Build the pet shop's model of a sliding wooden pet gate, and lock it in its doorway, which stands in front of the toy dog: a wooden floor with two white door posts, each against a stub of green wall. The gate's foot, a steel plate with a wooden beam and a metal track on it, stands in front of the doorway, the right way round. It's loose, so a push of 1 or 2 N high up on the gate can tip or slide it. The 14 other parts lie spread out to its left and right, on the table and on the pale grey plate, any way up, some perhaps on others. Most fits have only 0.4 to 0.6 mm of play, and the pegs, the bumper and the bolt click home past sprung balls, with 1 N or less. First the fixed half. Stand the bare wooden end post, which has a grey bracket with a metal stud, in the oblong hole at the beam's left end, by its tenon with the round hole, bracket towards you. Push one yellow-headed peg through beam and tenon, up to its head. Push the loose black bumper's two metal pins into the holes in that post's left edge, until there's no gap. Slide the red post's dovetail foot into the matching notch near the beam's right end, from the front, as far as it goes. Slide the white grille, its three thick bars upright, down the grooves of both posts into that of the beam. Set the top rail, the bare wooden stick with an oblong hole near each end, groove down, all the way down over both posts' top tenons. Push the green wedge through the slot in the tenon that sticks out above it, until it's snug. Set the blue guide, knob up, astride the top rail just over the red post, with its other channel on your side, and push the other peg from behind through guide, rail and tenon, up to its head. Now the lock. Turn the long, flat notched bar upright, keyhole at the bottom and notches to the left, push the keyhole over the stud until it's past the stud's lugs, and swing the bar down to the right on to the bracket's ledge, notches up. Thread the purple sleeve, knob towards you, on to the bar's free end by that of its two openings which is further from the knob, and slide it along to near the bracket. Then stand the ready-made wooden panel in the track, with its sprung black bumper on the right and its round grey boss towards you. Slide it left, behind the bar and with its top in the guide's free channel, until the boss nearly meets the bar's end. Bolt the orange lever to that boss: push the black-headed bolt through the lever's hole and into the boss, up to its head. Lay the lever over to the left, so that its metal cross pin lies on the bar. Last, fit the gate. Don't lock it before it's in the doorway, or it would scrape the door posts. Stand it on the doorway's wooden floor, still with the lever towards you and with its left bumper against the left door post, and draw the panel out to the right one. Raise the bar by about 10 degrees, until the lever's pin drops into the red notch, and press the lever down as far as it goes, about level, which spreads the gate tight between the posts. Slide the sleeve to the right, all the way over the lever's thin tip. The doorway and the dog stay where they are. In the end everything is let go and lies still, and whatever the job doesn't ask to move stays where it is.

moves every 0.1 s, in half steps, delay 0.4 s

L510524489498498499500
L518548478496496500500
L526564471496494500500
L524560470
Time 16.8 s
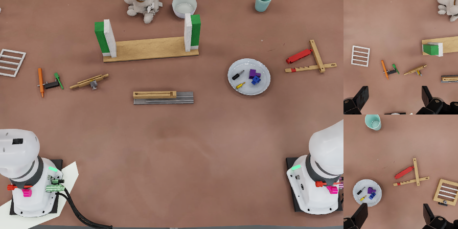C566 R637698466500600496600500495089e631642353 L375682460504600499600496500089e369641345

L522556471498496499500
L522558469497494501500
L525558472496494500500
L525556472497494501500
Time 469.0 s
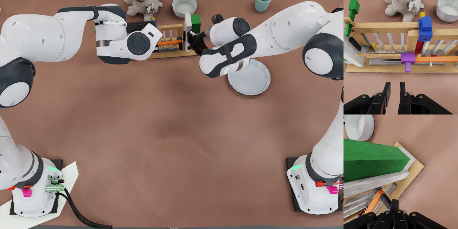C566 R516780455459582540558557442000e602656368 L467769443493585553599501511020e397647347

R510456476499500497525
R508454475501500498516
R505472482500500500507
R506494492
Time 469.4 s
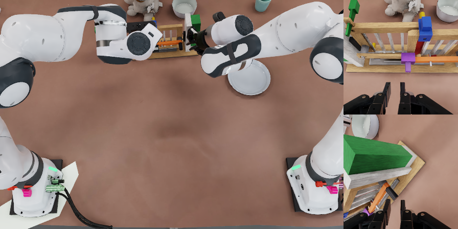C566 R517771451459582540558558442029e604651362 L467769443493585553599501511020e397647347

R504506504
hold
hold
hold
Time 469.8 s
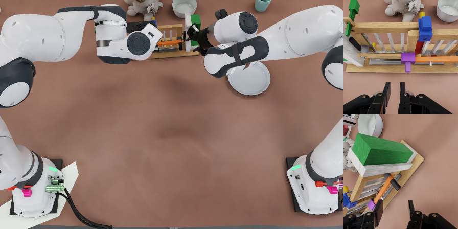C566 R518765447459582540558557442045e607648356 L467769443493585553599501511020e397647347

hold
hold
hold
hold
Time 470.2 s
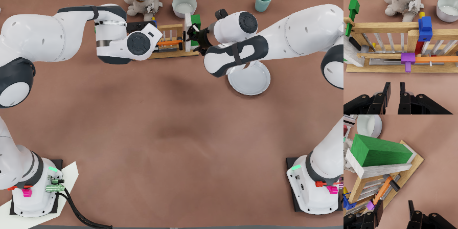C566 R518765448459582540558557442045e607648356 L467769443493585553599501511020e397647347

hold
hold
hold
hold
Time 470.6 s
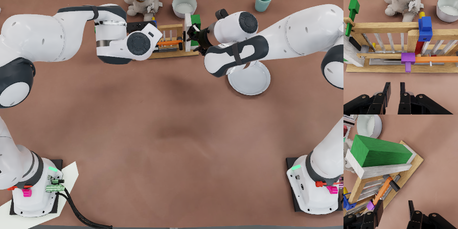C566 R518765448459582540558557442045e607648356 L467769443493585553599501511020e397647347

hold
hold
hold
hold
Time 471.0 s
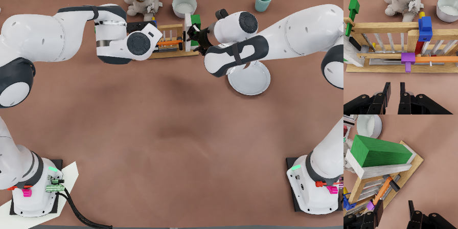C566 R518765448459582540558557442045e607648356 L467769443493585553599501511020e397647347

hold
hold
hold
hold
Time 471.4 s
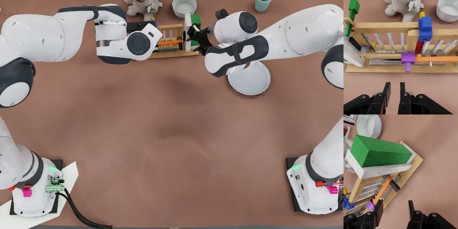C566 R518765448459582540558557442045e607648356 L467769443493585553599501511020e397647347

done
